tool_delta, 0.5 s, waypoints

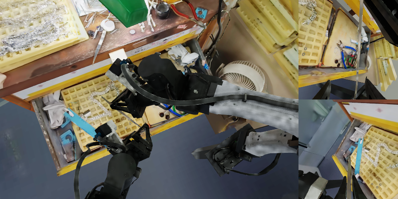R -91 522 150, -86 51 -8, 25 54 80, 8. L -21 581 84, 28 49 82, 60 -76 25, 52. Camera 756, 1 95 30, 100 -1 0

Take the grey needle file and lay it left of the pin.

R500500500500500500492 L506509500497500500501
